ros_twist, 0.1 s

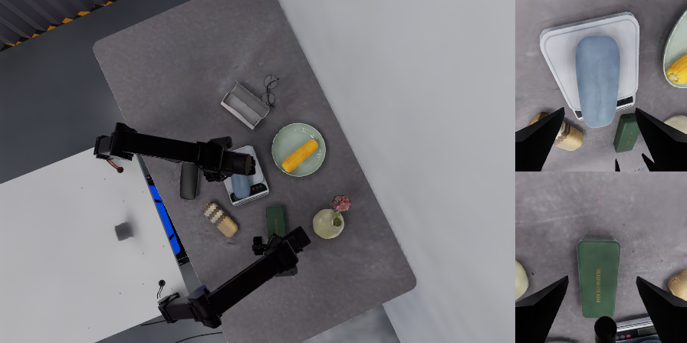R 438 -242 76, -1 0 -100, -95 32 1, 88. L 402 29 118, 14 -22 -97, 95 -25 19, 87. Camera 440 -56 1147, 3 6 -100, 92 -40 1

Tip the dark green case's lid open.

right_twist: {linear: {x: 0.003, y: 0.000, z: -0.016}, angular: {x: 0.00, y: 0.00, z: 0.00}}
right_gripper: {position: 0.088}
left_twist: {linear: {x: 0.000, y: 0.000, z: 0.000}, angular: {x: -0.01, y: -0.03, z: -0.05}}
left_gripper: {position: 0.087}
